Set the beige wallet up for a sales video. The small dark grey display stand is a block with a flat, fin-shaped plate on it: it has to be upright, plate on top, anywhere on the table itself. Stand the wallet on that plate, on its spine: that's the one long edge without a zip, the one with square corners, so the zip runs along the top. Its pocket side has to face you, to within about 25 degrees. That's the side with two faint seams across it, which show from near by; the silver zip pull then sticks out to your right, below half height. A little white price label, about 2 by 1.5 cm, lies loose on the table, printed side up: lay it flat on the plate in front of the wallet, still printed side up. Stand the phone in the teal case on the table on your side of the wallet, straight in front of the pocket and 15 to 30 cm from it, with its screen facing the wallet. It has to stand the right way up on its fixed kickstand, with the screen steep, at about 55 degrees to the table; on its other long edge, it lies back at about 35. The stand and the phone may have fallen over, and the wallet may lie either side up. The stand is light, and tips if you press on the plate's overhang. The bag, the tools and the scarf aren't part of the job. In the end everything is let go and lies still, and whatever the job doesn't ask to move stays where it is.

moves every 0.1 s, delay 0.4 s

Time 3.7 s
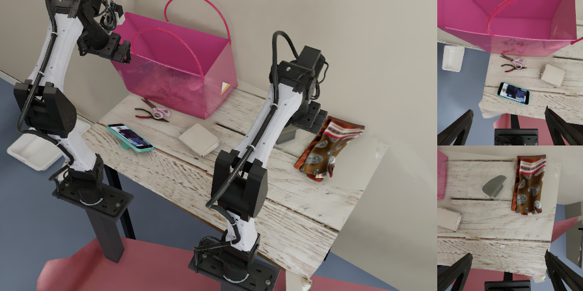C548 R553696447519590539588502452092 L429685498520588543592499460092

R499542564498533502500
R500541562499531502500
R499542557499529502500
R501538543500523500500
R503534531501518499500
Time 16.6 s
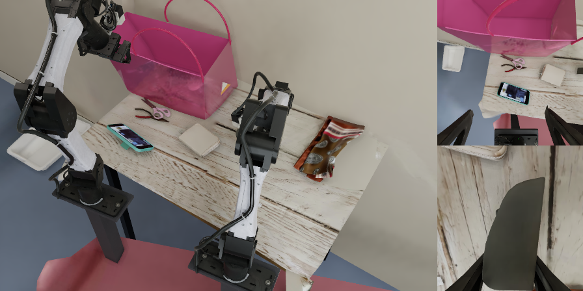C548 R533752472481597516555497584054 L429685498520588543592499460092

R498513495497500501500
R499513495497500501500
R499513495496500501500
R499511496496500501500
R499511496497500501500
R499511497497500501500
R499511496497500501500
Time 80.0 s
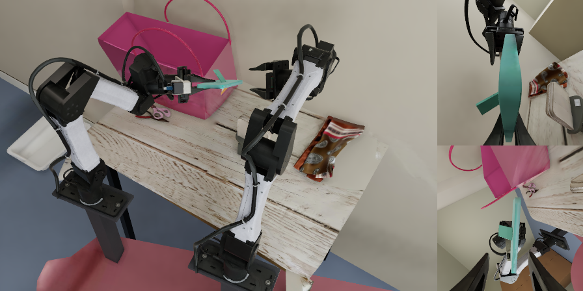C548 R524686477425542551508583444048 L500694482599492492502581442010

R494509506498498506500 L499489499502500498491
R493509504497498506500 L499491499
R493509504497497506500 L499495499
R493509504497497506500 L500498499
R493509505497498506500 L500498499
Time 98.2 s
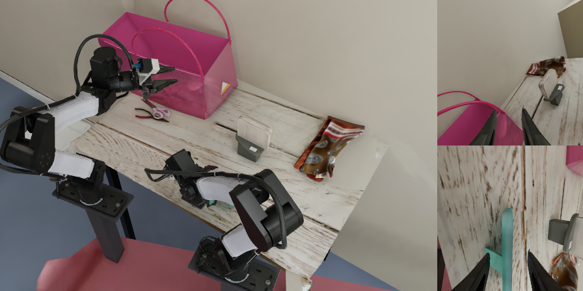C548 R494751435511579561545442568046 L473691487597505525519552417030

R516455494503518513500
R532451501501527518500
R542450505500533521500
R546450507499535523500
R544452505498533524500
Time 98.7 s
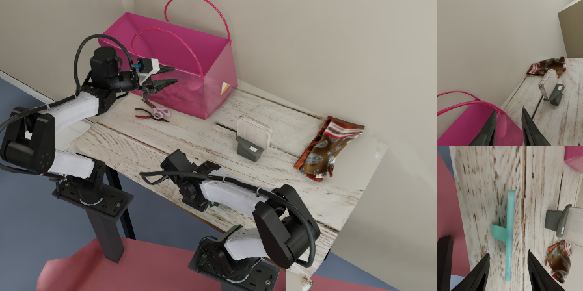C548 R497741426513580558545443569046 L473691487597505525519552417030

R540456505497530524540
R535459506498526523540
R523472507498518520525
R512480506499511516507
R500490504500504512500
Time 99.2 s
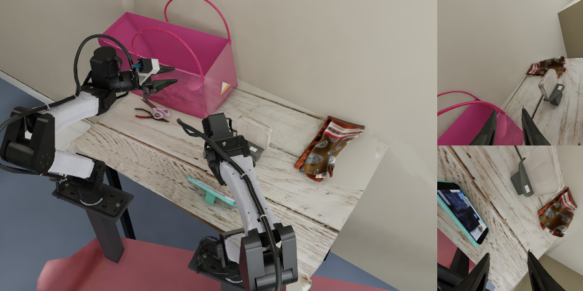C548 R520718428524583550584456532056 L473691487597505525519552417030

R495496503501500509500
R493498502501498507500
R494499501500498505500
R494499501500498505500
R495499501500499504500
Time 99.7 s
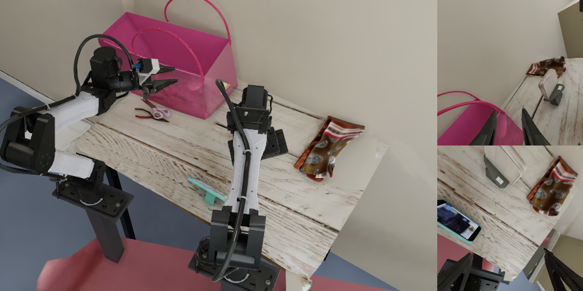C548 R532708430523589540595471510091 L473691487597505525519552417030

R495499501500499504500
R495499501500499504500
R495499501501499504500
R495499501501499504500
R496499501501499504500
R496499501501499503500
R497499501500499503500
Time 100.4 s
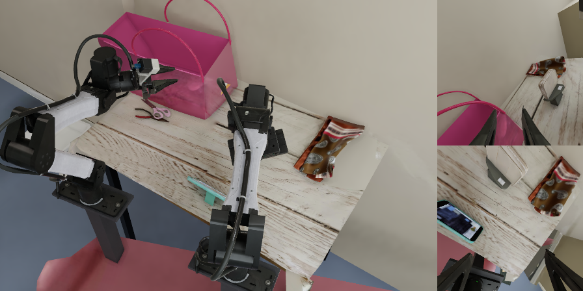C548 R531708430521589541596473510091 L473690487597505525519552417030

R497499501
R497499501
R497500500
R497500500
R497500500
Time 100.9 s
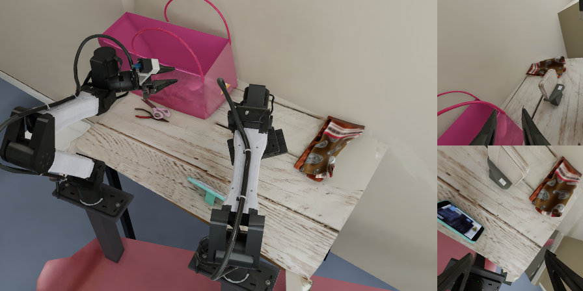C548 R531708430520589541596474511091 L473690487597505525519552417030

R497500500
R497500500
R497499500
R498499501
hold
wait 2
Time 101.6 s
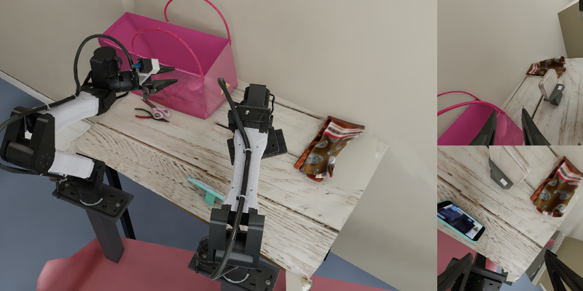C548 R530708430519589541596475511091 L473690487597505525519552417030

hold
hold
hold
hold
hold
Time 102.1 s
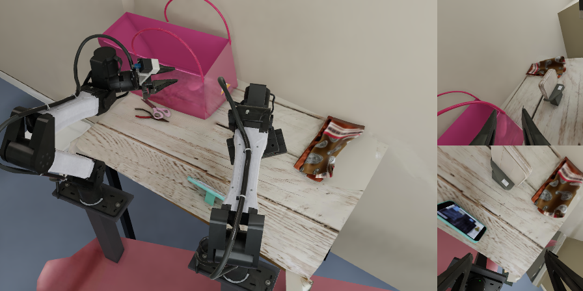C548 R530708430518590541596476511091 L473690487597505525519552417030

hold
hold
hold
hold
hold
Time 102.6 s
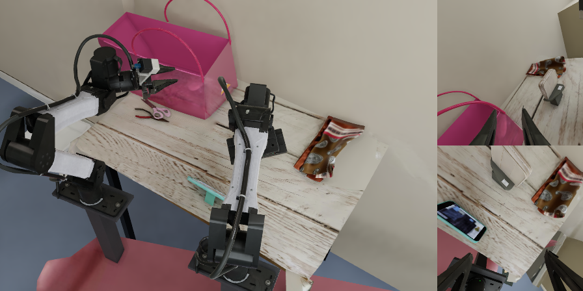C548 R530708430518590541596476511091 L473690487597505525519552417030

hold
hold
hold
hold
hold
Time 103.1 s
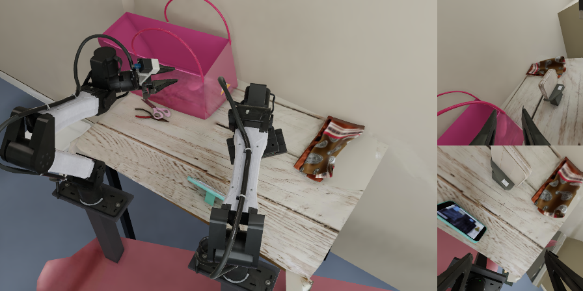C548 R530708430518590541596476511091 L473690487597505525519552417030

done
